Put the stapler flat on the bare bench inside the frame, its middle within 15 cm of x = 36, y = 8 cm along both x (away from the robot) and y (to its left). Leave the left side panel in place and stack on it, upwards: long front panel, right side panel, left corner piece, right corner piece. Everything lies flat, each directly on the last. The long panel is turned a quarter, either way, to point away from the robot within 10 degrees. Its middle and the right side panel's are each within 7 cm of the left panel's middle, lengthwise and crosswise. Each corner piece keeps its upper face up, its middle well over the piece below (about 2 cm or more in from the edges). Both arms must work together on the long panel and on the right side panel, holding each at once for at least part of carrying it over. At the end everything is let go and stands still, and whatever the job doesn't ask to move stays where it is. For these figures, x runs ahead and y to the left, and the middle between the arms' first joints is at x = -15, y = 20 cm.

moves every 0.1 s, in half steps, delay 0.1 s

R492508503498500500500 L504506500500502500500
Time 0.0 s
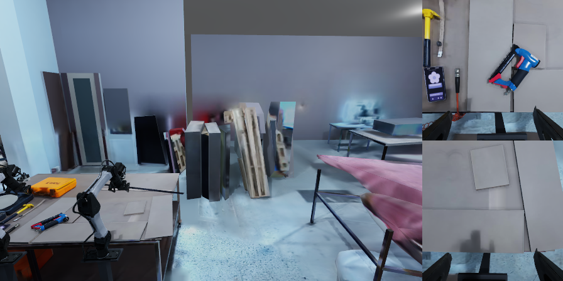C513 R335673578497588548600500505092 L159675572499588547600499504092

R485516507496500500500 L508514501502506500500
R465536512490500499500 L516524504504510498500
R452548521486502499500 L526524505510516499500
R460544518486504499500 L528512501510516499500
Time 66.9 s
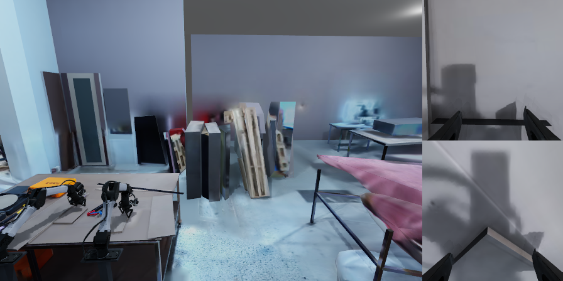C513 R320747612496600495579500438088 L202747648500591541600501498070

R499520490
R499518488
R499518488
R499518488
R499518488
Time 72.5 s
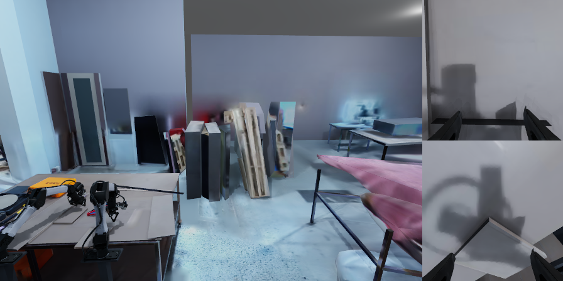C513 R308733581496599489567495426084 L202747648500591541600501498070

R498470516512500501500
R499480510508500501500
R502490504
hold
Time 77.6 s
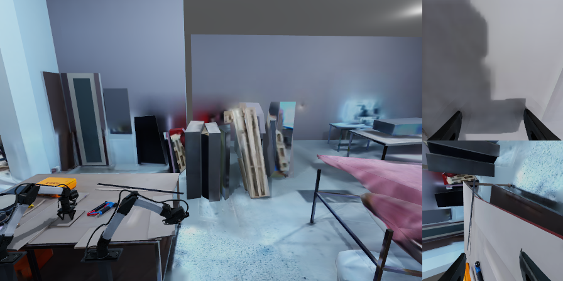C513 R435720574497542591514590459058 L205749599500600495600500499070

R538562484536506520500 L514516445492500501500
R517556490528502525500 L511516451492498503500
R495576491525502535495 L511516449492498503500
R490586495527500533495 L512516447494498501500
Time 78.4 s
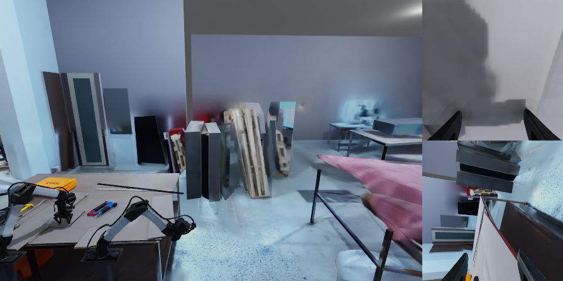C513 R447733570507517598516597482054 L208749586500600496600500499070

R464606496516498544500 L508518441492498503500
R462608496514496544500 L508518446490498503500
R460602496508496543500 L506514464492498503500
R460592496504494539500 L504510480494498501500
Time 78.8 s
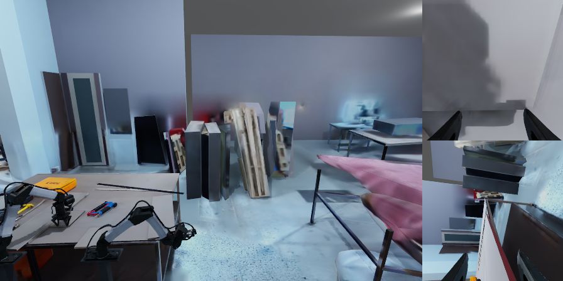C513 R448742570508512599512599488054 L209749581500600495600500499070

R464568498503494528500 L502496496
R468550499504494521500 L501482508
R468542499504494517500 L502458520
R468544499502494518500 L507436533
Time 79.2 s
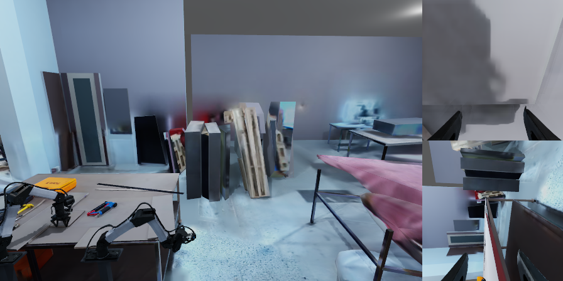C513 R447746570507511599505599488054 L209748579499600492600501499070

R466546498502492520500 L508430539
R466548498502492520500 L504438541
R470538499503494514500 L502448540
R478524500501496510500 L499464530
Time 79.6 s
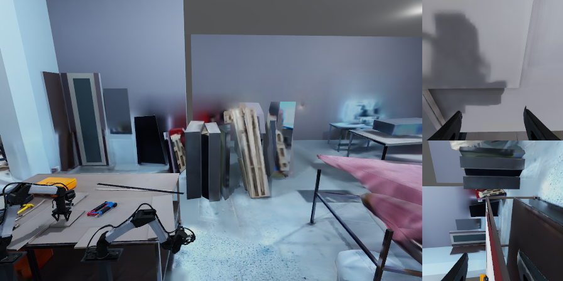C513 R445749570505511599500599489054 L210737583499600493600501499070

R490508499 L499476524
L500484520
L500486520
L498492518
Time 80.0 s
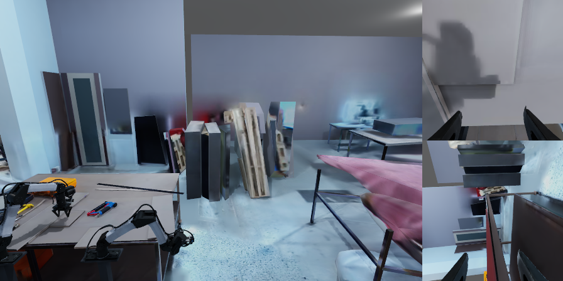C513 R443752569503511599497599490054 L210731586500600495600500500070

L498498516
L499504514
L498506516
L499504514
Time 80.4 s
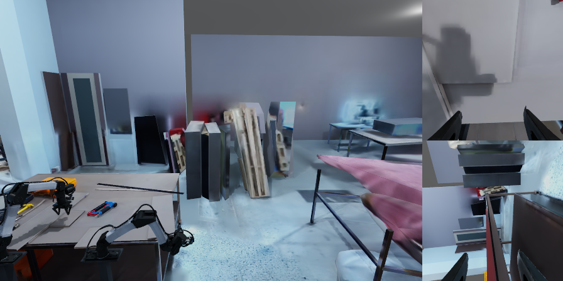C513 R443752569503511599496599489054 L210728588500600496600500499070

L499506514
L499510512
L499514510
L497516508
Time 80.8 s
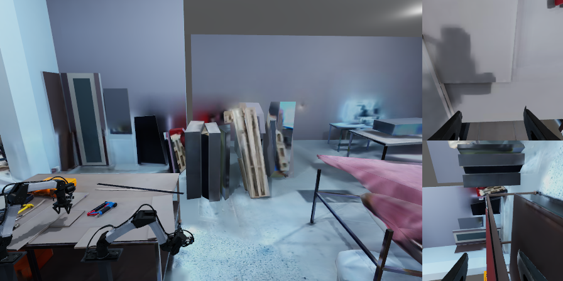C513 R443752569503511599497599489054 L210726589501600496600499499070

L497516508
L497516508
L497514506
L500508502
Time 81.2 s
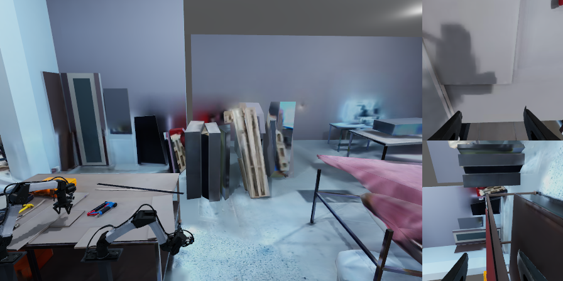C513 R443752569503511599497599489054 L210728589500600494600500499070

hold
hold
hold
hold
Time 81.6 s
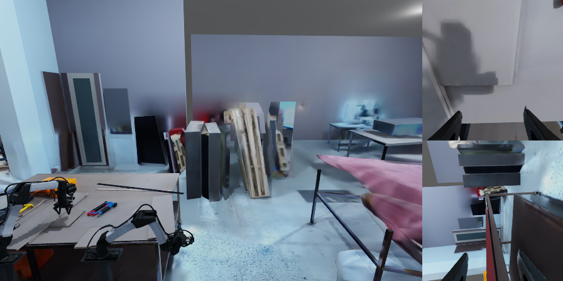C513 R443752569503511599497599489054 L210728589500600494600500499070

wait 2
L499502512504500502500
L496504522
L491510549510500501500
L483516571514500501500
L481514562514500501500
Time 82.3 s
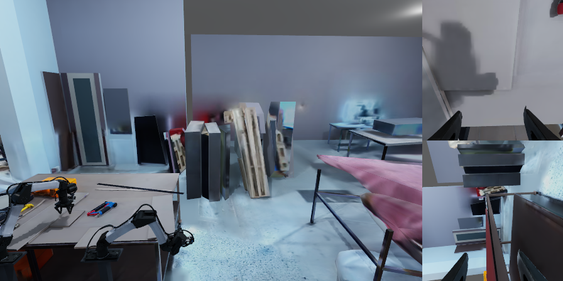C513 R443752569503511599497599489054 L210729594500600495600500500070

L481514568516502504500
L482512577518502504500
L481514590520502502500
L479512562514502503500
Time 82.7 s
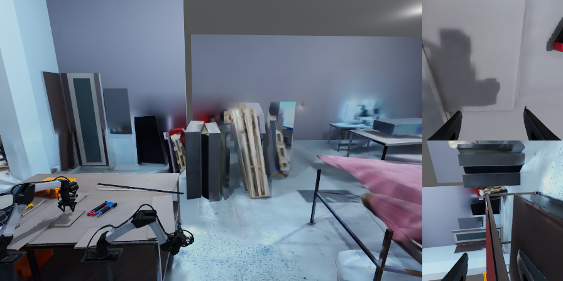C513 R443752569503511599497599489054 L208732605501600503600499500070

L479512562514502503500
L482510573518502504500
L481514590520502504500
L479514562514500505500
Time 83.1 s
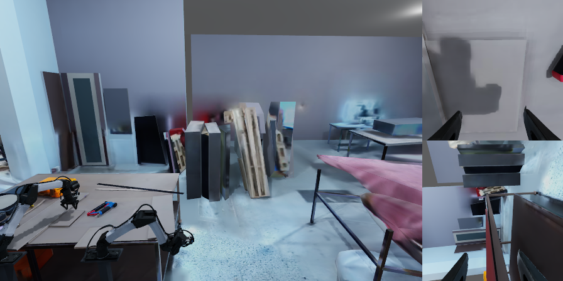C513 R443752569503511599497599489054 L206734616502599511600498499070

L479516562514500503500
L481514570516502504500
L482516581518502504500
L482516558514500503500
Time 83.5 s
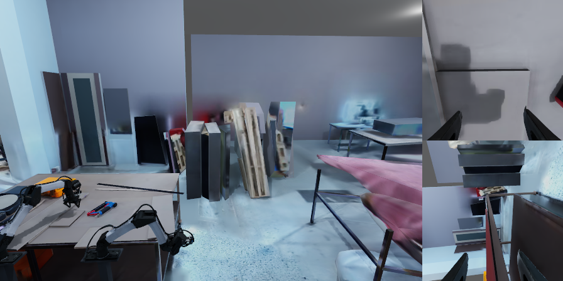C513 R443752569503511599497599489054 L204737627502598518600499499070

L486526541510500505500
L491526531508500503500
L493528529508500503500
L491528525506500503500
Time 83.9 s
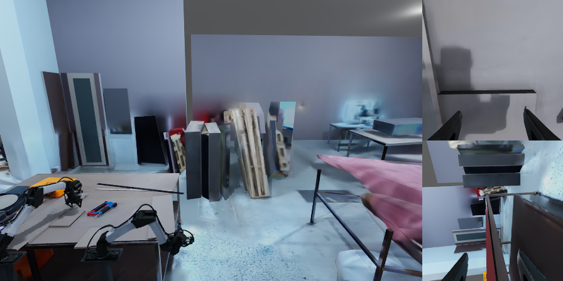C513 R443752569503511599497599489054 L203742634502598522600499498070

L492524521
L492518519
L494514517
L494514515
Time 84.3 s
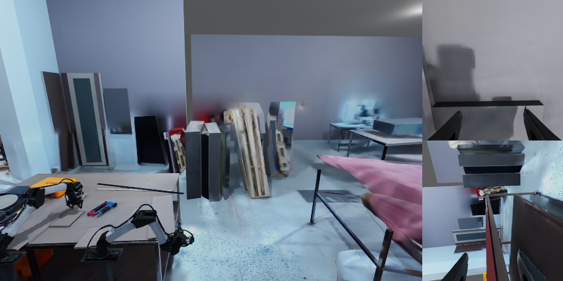C513 R443752569503511599497599489054 L202745635501598522600499498070

L495516514
L493518511
L493516507
L492516503
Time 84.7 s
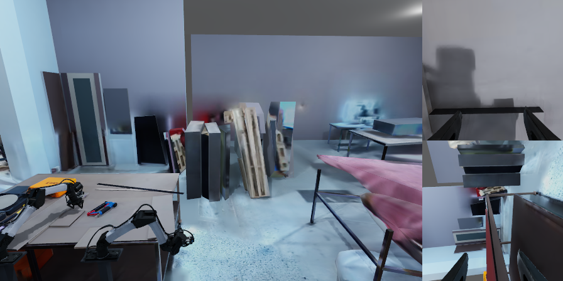C513 R443752569503511599497599489054 L203746637502597524600499498070

L492514501
L492510503
L492510501
L492510501
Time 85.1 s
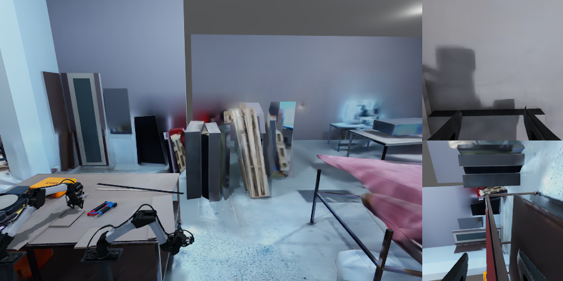C513 R443752569503511599497599489054 L203747637502597524600499498070

L492510499
L494512497
L497512494
L499510494
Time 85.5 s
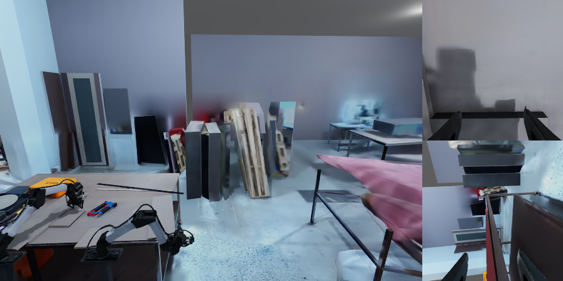C513 R443752569503511599497599489054 L202747638501597525600499499070

L500506496
L500504498
hold
hold
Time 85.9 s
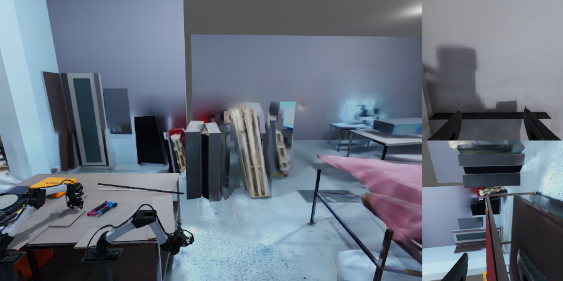C513 R443752569503511599497599489054 L201748638500597524600500499070

hold
L500506500
L498514502
L496518498498498500500
L495520493
L495514485494498501500
L498508478492498501500
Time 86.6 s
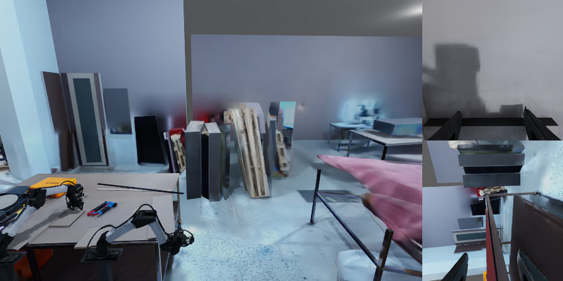C513 R443752569503511599497599489054 L201751638500597524600500499070

L500504466488498501500
L500504458484498500500
L503502450480498498500
L504502442476498498500
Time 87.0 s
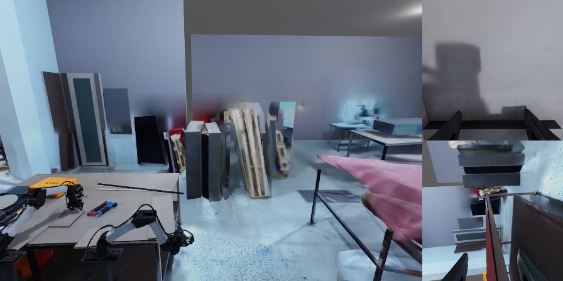C513 R443752569503511599497599489054 L201751637499597523600501498070

L504502438474498497500
L506502438474496497500
L509502437474496495500
L511502437474496495500
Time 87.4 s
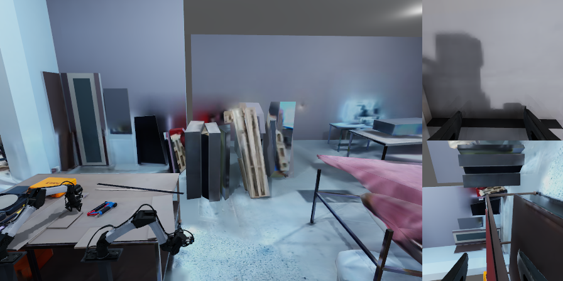C513 R443752569503511599497599489054 L200751632498599516600503498070

L511504433472496495500
L511504429470496495500
L514504427470494495500
L516504425470494495500
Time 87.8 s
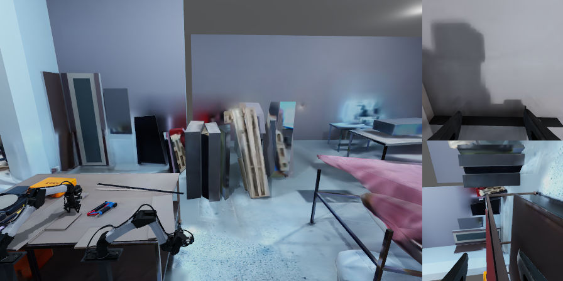C513 R443752569503511599497599489054 L199751626497600507600503499070

L520502426474494495500
L524500424477494494500
L526500422481492494500
L528498424485492492500
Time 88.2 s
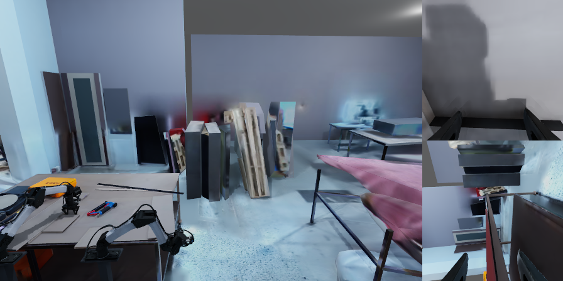C513 R443752569503511599497599489054 L199752620496600501600504499070

L530496427487492493500
L530496427487492493500
L531496431491492493500
L531498435493492493500
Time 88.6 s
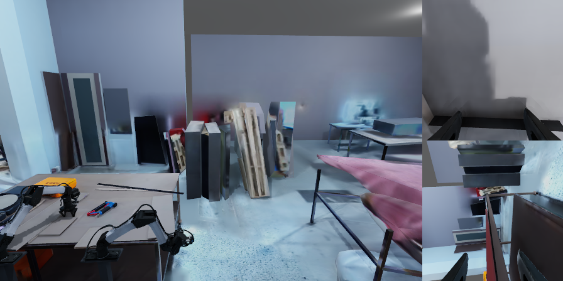C513 R443752569503511599497599489054 L199752612496600497600504501070

L531496433493494493500
L529496435492494495500
L529496433490494495500
L529496435492494495500
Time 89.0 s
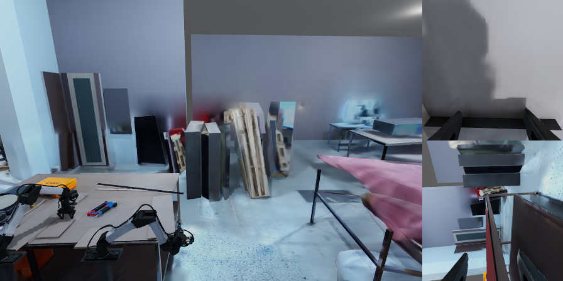C513 R443752569503511599497599489054 L200752605497600497600503504070

L527496436492494495500
L527496434492494495500
L527496436493496493500
L527496434493496493500
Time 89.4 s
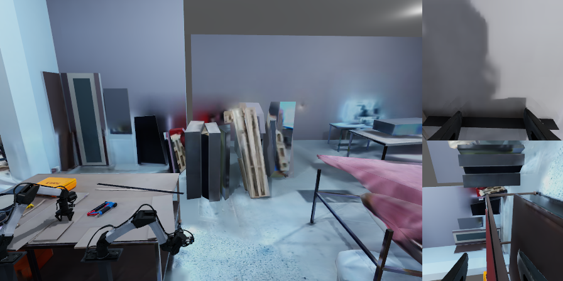C513 R443752569503511599497599489054 L202752598497600497600503506070

L527496434492496495500
L527496434494496495500
L527496434494496495500
L527496434492496495500
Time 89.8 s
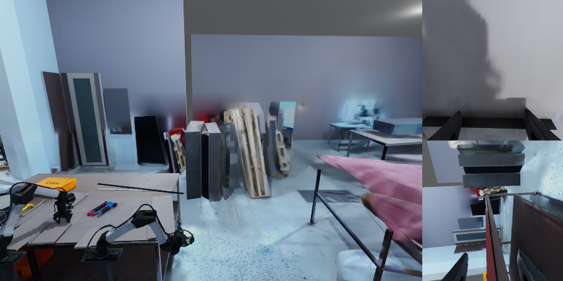C513 R443752569503511599497599489054 L203752592497600497600503507070

L527496434492498495500
L527496436494498495500
L524496440494498495500
L522496446492498495500
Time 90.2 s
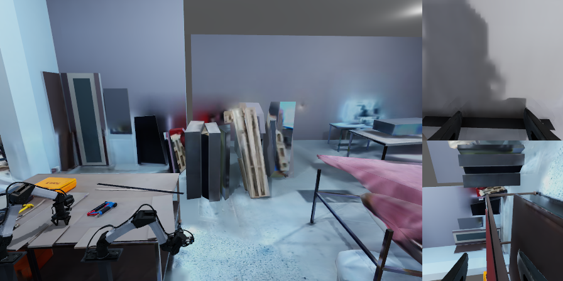C513 R443752569503511599497599489054 L204752585497600497600503507070

L520492464493498493500
L517490476495498493500
L518476486495498493500
L517462494495498493500
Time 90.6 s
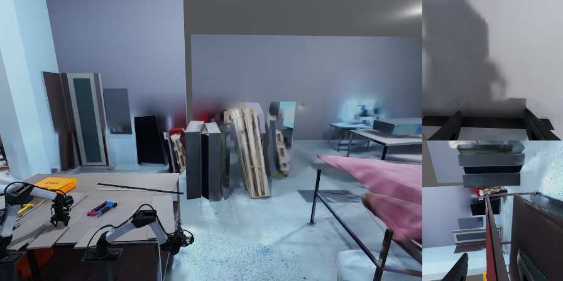C513 R443752569503511599497599489054 L205752582497600497600504507070

L516438504495498493500
L521416528503498492500
L521402548509498491500
L520396556511500491500
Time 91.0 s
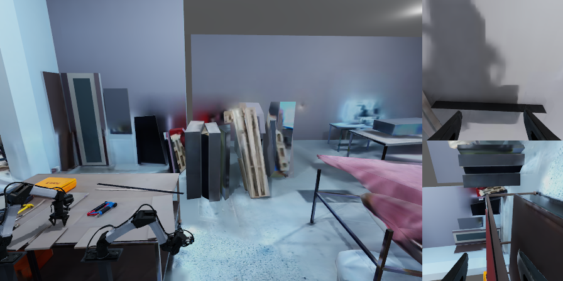C513 R443752569503511599497599489054 L205745580495599489600505507070

L516406554511500491500
L513422548509500491500
L511446533507500493500
L509460525505500494500
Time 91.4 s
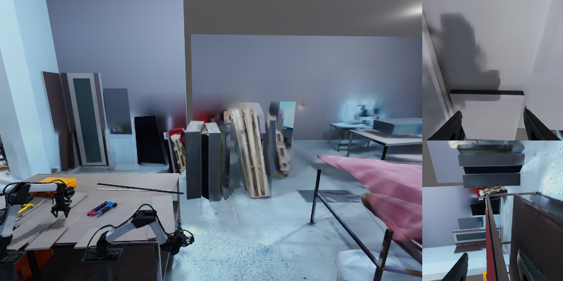C513 R443752569503511599497599489054 L206733587497600492600504507070

L510470517505500494500
L508476515505500494500
L509478513505500494500
L509478511505498494500
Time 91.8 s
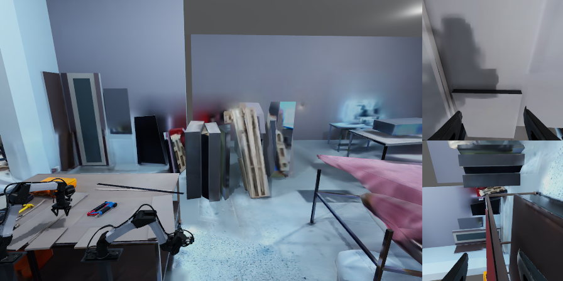C513 R443752569503511599497599489054 L206731588497600492600504507070

L509478511505498494500
L509478511505498494500
L509482509505500494500
L506488505
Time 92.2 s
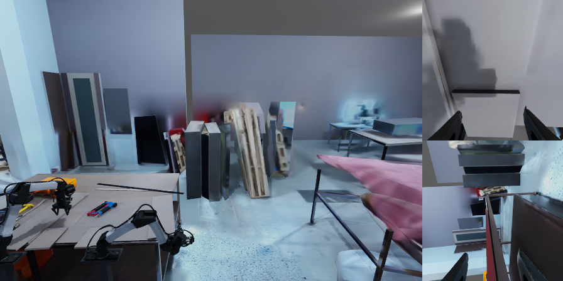C513 R443752569503511599497599489054 L207730589498600493600503507070

L502492502
L502492502
L500494502
L500496500
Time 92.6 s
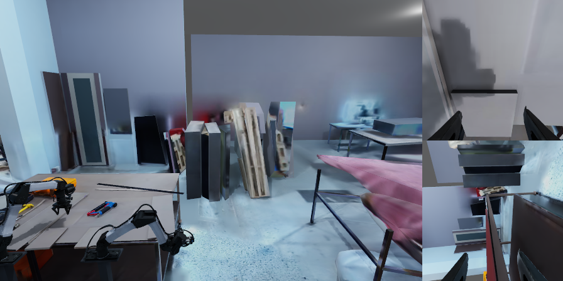C513 R443752569503511599497599489054 L207729590499600494600501507070

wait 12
R490502503
R481502504
R457504508
R430512511
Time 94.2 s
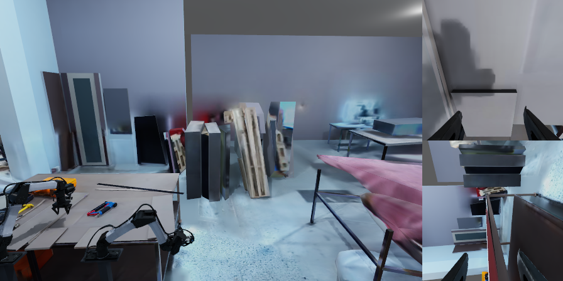C513 R443750569504510599500599490054 L207728590499600494600501507070

R418520514499500510500
R412524519499500512500
R415522527497500514500
R423520528497500514500
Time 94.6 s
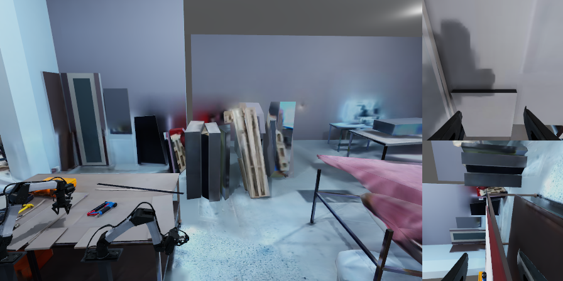C513 R432750570505509599503600491054 L207728590499600494600501507070

R439518524497500512500
R450516519497500510500
R467514513497500510480
R477508510499500510480
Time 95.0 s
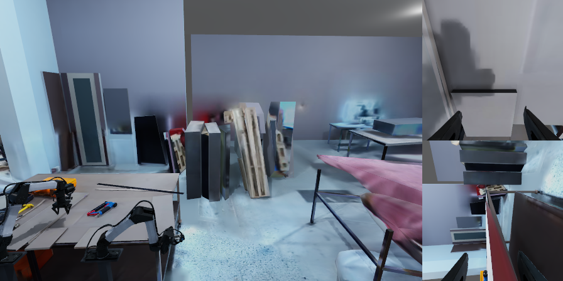C513 R425750572505510599501599490049 L207728590499600494600501507070

R479496510499498508475
R477486512499496508484
R477470512499496506474
R479452512502494502480
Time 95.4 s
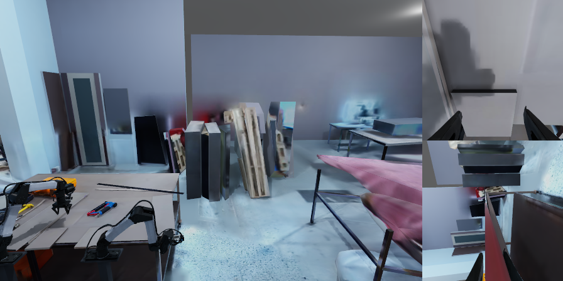C513 R425750572507511599498599489016 L207728590499600494600501507070

R479446512502494502485
R475464509499496508487
R474444513503494506487
R476420516507494507487
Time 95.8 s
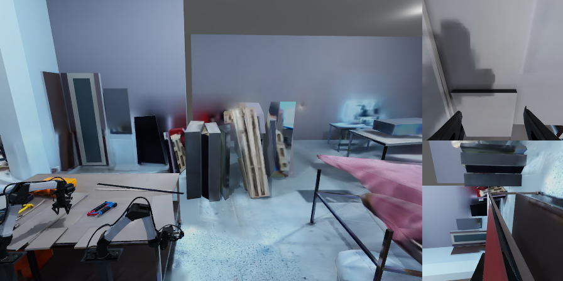C513 R425742572507511599501599489013 L207728590499600494600501507070

R476402520511494509490
R476396522513492509490
R476390520515490514490
R476386518514490518490
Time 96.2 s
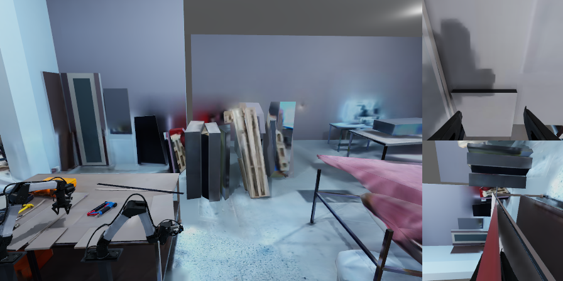C513 R425731574508507599506600492014 L207729590499600494600501507070

R472398515514488524490
R466412517513484526490
R462438516509480527490
R460458516507480529490
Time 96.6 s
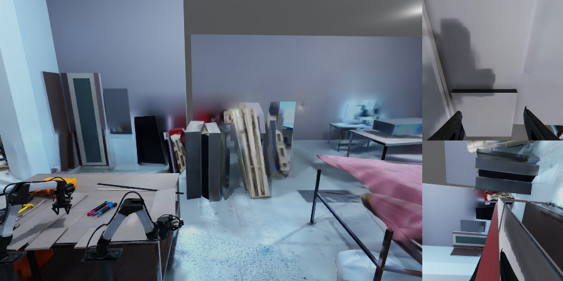C513 R426721574512502599509599497014 L207729590499600494600501507070

R462464514505482525490
R467464513506484523490
R469464511506486521490
R473464511506486521490
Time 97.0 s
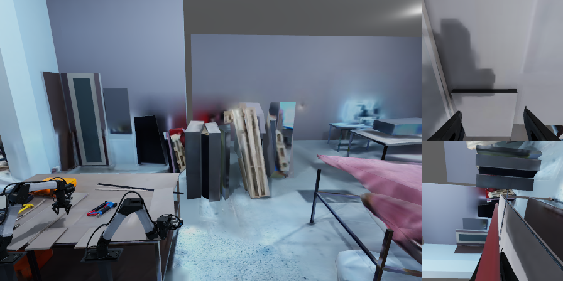C513 R425720575509502600507600498014 L207729590499600494600501507070

R475468509504488521490
R481480508502490522490
R489492505502494522490
R500506500500500522490
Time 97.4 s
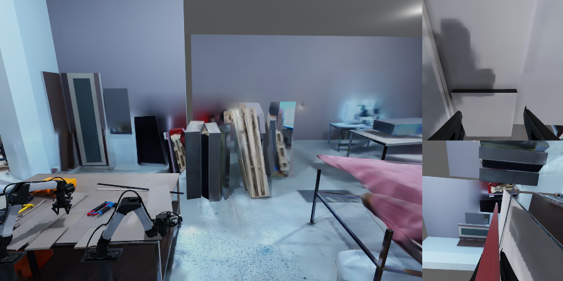C513 R421715576502500600507600500014 L207729590499600494600501507070

R510510497500506518490
R514510497499508514490
R516510498499510510490
R516510498499510506490
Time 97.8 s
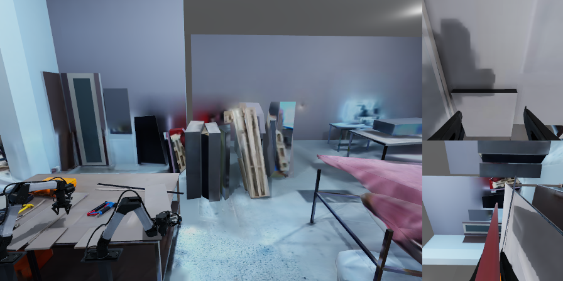C513 R419714577498500600501600500014 L207729590499600494600501507070

R514508497500508504490
R508510497
R504508498
R498508498
